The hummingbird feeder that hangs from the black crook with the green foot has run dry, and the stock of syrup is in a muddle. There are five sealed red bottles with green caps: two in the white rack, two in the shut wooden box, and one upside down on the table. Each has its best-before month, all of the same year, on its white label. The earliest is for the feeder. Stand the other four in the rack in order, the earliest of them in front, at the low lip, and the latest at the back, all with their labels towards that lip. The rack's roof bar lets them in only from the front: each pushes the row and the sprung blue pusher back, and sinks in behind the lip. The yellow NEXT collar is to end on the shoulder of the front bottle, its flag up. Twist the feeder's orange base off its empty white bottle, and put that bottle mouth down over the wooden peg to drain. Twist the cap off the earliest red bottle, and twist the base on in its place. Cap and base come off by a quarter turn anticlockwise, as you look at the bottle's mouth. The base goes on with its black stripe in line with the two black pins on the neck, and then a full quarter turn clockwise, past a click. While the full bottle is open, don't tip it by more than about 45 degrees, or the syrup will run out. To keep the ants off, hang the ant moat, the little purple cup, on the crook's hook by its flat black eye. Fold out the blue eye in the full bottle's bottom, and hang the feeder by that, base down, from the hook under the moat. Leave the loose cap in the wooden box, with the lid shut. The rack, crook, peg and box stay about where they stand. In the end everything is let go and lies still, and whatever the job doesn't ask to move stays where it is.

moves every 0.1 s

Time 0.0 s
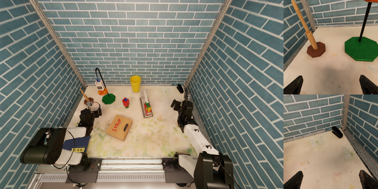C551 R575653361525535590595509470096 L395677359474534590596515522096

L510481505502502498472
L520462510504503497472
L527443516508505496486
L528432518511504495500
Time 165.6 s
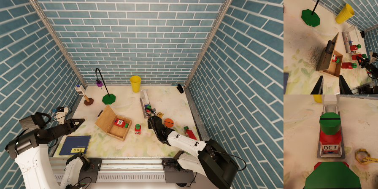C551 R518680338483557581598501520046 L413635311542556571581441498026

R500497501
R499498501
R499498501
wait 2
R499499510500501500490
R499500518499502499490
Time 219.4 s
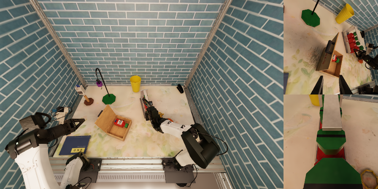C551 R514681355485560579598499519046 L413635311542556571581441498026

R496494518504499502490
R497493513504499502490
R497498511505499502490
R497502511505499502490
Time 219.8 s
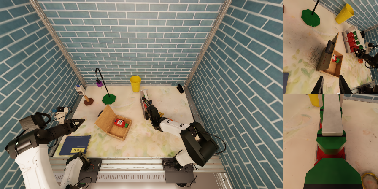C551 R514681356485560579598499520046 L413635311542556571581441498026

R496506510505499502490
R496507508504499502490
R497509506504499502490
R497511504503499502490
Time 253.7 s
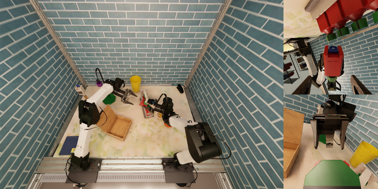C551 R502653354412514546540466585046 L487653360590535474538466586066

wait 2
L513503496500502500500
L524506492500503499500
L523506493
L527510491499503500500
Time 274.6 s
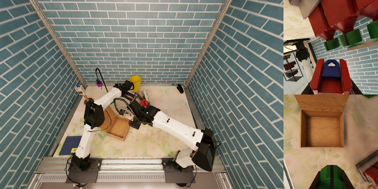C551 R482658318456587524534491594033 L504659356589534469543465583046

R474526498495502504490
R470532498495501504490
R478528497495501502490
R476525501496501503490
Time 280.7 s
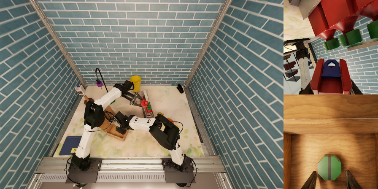C551 R456695321454588516534501594050 L504659356589534469543465583046

R521461492
R520456493499499500500
R520461491
R519464490498498498500
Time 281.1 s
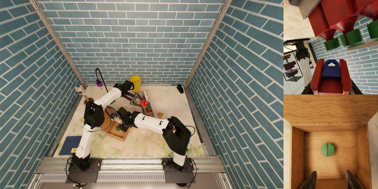C551 R461679321453586518536500593050 L504659356589534469543465583046

R528481487497497496540
R537496484496497494540
R545511481495497492527
R535519483494497491506
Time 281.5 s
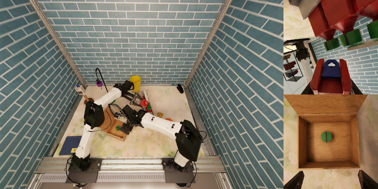C551 R471673318455588517536500593094 L504659356589534469543465583046

R535519484495496491500
R536515487495495493500
R545514486495495492500
R548511487495496492500
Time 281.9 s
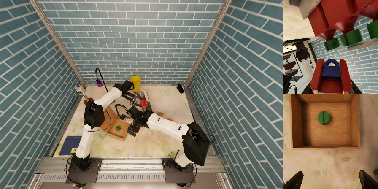C551 R483675316460591515535500594095 L504659356589534469543465583046

R547511487495495492500
R547513486494494492500
R548514487494494491500
R548515487494494491500
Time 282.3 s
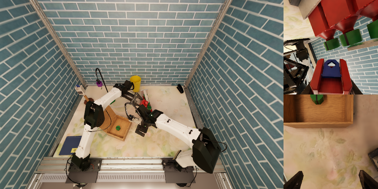C551 R498675316466593514535499594095 L504659356589534469543465583046

R547514487493493491500
R547514488493493491500
R547514489493493491500
R546514488492493491500
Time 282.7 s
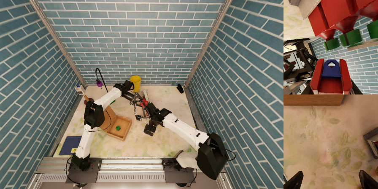C551 R513676317472595512534498594095 L504659356589534469543465583046

R546514490492492490500
R545513492492492490500
R546514494493492489500
R534513491494493491500
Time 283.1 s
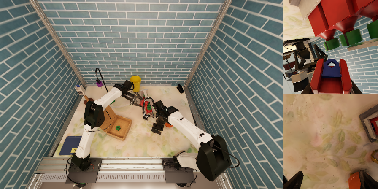C551 R527677319479597509533498595095 L504659356589534469543465583046

R533511496494493492500
R535509501494493492500
R540507507494494491500
R542508511493494490500
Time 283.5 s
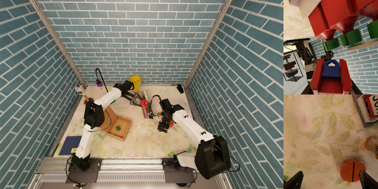C551 R536677321484598509531497595095 L504659356589534469543465583046

R539509511493493490500
R536511509492493491500
R528510503492493493500
R521510503492494494500
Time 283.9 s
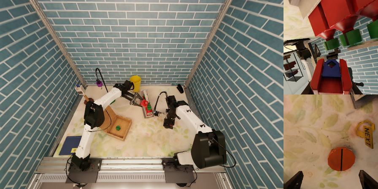C551 R548678327492599507530496595095 L504659356589534469543465583046

R517510503492495495500
R514510504492496496500
R513511503493497497500
R510510500493497497500
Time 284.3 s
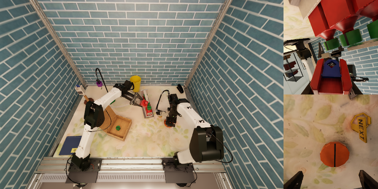C551 R554678331496600506528496596095 L504659356589534469543465583046

R508510499493497498500
R507510500493498498500
R507510499493498498500
R507510499493498498500
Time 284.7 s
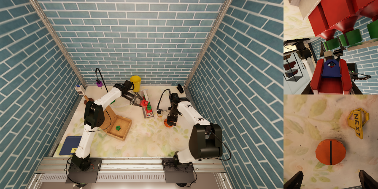C551 R556679333498600505528495596095 L504659356589534469543465583046

R505510497493498498500
R503509496493498499500
R501510494493498499500
R501509493493498500500
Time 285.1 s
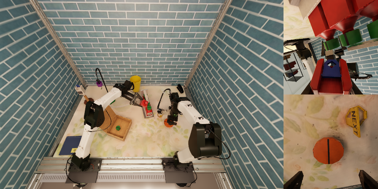C551 R557679334499600505527495596095 L504659356589534469543465583046

R500509493493498500500
R500510493493499500500
R500508493494499500500
R500505495496499500500
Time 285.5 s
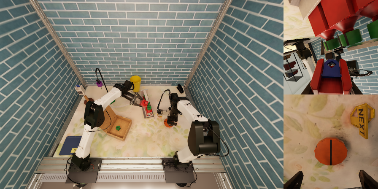C551 R557681333500600500526500596095 L504659356589534469543465583046

R500501497
R499501498
hold
hold
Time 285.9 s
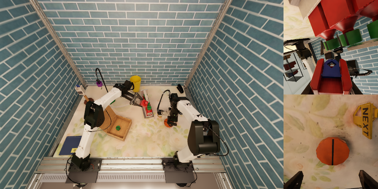C551 R557681332500600499526501597095 L504659356589534469543465583046

hold
R500511501
R500522502
R500529502500501501500
R500531501
R500526503
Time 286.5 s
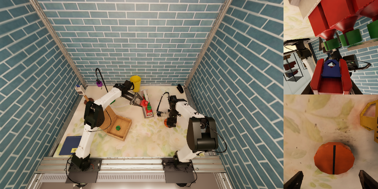C551 R557688332500600497526503596095 L504659356589534469543465583046

R500517505503501501500
R500515504503501501500
R500514503
R499515501
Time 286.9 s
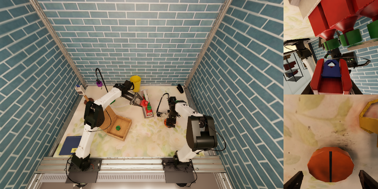C551 R557692333500600499526501596095 L504659356589534469543465583046

R499515500
R499514499
R499514499
R499513499
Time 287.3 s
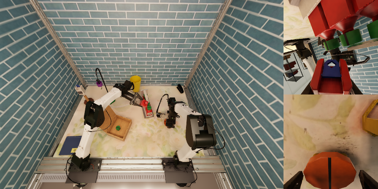C551 R557695333500600499526501596095 L504659356589534469543465583046

R499510499
R499508498
R499506498
R500506497
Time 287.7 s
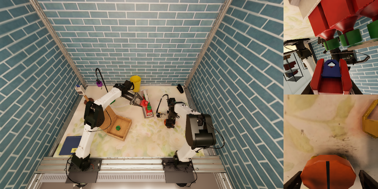C551 R557696334500600500526500596095 L504659356589534469543465583046

R499505497
R499505496
R499504497
R499502499
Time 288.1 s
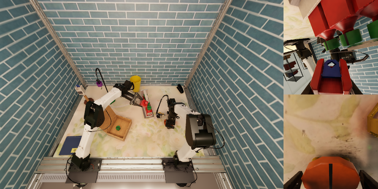C551 R557697333499600499527501596095 L504659356589534469543465583046

hold
hold
R500501499500501500473
R501501499499501500473
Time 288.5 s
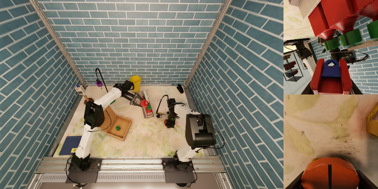C551 R557697333499600500527501596083 L504659356589534469543465583046

R501500499499501500485
R501500499499500500492
R501500499499500500492
R501500499499500500491
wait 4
R498482497
R496464495
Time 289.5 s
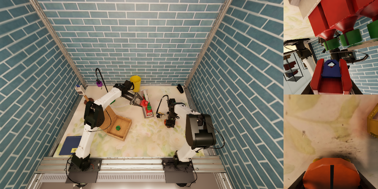C551 R557697333498600499527501596077 L504659356589534469543465583046

R490445489502500503490
R484431485507502505490
R475425479511502507490
R469427474511502508490
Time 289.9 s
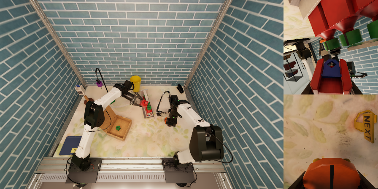C551 R553679329494600506528495596077 L504659356589534469543465583046

R465430478511503509490
R463431483511504510490
R461432493513505509490
R460433499515506509490
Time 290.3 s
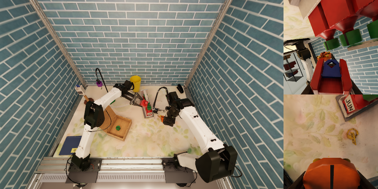C551 R541659325486597519529486595077 L504659356589534469543465583046

R456438507515507509490
R455441516516507509490
R453444525517508509490
R451448532517508510490
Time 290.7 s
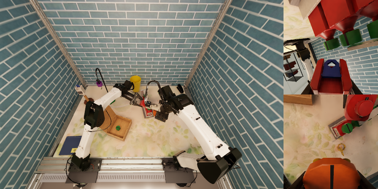C551 R525643329478592532532476592077 L504659356589534469543465583046

R461461530514507508490
R472469527512506507490
R482475522510505505490
R485477519510503505490
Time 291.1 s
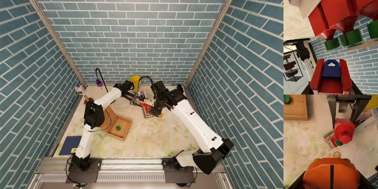C551 R517638335476590537537473589077 L504659356589534469543465583046

R486478517510502504490
R487479515510501504490
R487478515510501504490
R487478515510501505490
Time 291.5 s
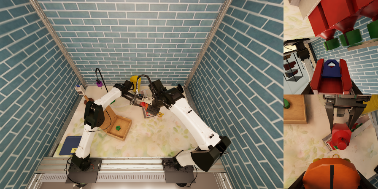C551 R514637337475589538537472589077 L504659356589534469543465583046

R487478515510501505490
R488478514510501504490
R489479512509501504490
R491480511509501504490
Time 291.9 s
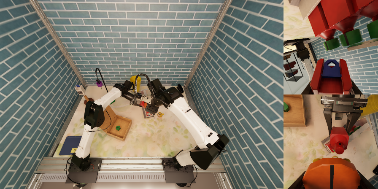C551 R512637338474588540537471588077 L504659356589534469543465583046

R493481510509501504490
R494481509508501504490
R494481509508501503490
R494481509508501503490
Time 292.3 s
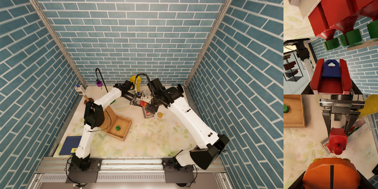C551 R512635339473587541538470588077 L504659356589534469543465583046

R495484508507501503490
R497490505505501502490
R499495502
R500497500
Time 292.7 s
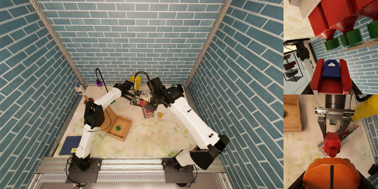C551 R511633341472585546539466586077 L504659356589534469543465583046

R500497499
R501498499
R501498499
R501498499
R501498499
R501498499
R501498499
R501499499
hold
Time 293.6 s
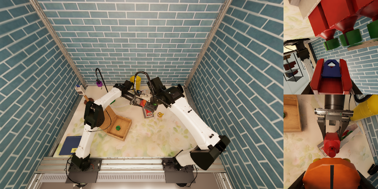C551 R511632341472584547539466585077 L504659356589534469543465583046

hold
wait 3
R498505503
R497510506499499499490
R495513508
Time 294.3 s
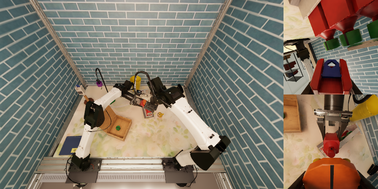C551 R510631341472583547540465585077 L504659356589534469543465583046

R494516509
R494519509498499497490
R496519508497499497490
R496520508497499496490
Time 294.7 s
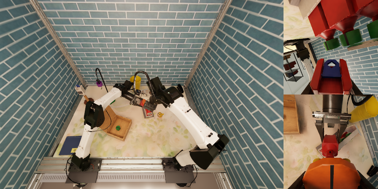C551 R509632343471583548540465585077 L504659356589534469543465583046

R496521508497499497490
R495522508497499497490
R495522508496499497490
R496519507496499497490
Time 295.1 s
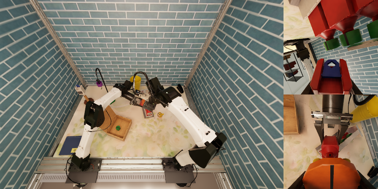C551 R508635344472583547539465585077 L504659356589534469543465583046

R497516505497499497490
R498513504498499497490
R499512504498499497490
R499512503498499498490
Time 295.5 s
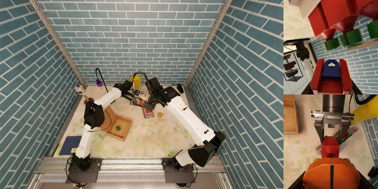C551 R508635345472584547539465585077 L504659356589534469543465583046

R498512503498499498490
R499511502498500498490
R499510502
R500506501
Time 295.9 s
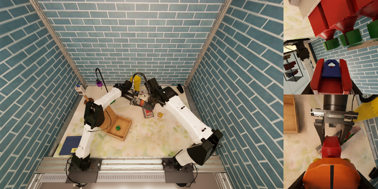C551 R508638345473585545538466586077 L504659356589534469543465583046

R501502500
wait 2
R500501501
R499503502
R499506504
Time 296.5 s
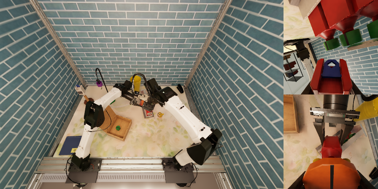C551 R508639346474585545538466586077 L504659356589534469543465583046

R500507506
R500505505
R498505505
R497506506
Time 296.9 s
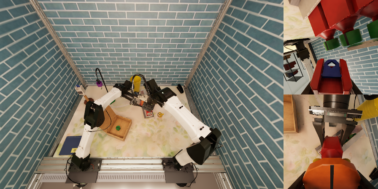C551 R507641346474585545537466586077 L504659356589534469543465583046

R497508506
R497508507
R498505506
R498502504
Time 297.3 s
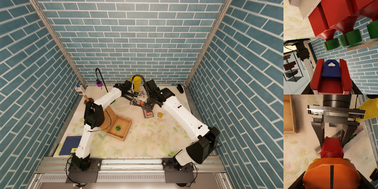C551 R507643347474585545537466586077 L504659356589535469543465583046

R498502504
R498502504
R498502504
R498502504
R498502504
R498502504
R499501503
R499501502
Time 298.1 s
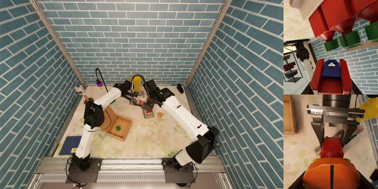C551 R507643348474585545537466586077 L503659356589535470542465584046

L502499498
L501499498
R499500501496512507490 L501499498
R499500501493523513490 L502499498
R499500501490533518490 L502499498
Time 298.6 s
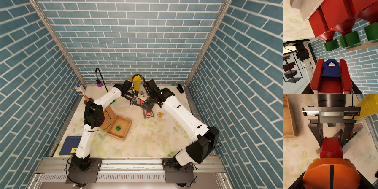C551 R507643348474585545548471583077 L503659356588535470542465584046

R499500501488538521490 L502499498
R499500501487541523490 L502499498
R499500500487543524490 L501499498
R499500500486544524490 L501499498
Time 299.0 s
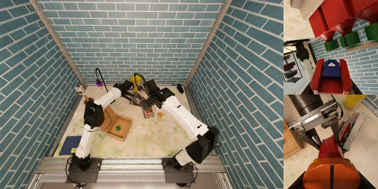C551 R506643348474585546579492560077 L503659356589535470542466584046

R499501500486544524490 L501499498
R499501500486544524490 L501499498
R499501500486544524490 L501499498
R499501500486544524490 L501499498
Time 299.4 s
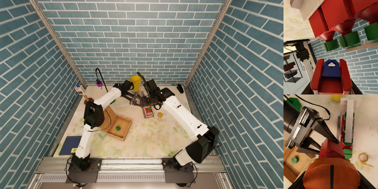C551 R506642349474585546596517523077 L503659357589535470542466584046

R499501500486543524490 L501499498
R499501499486543524490 L501499498
R498500499486543524490 L501499498
R498500499490532517490 L501499498
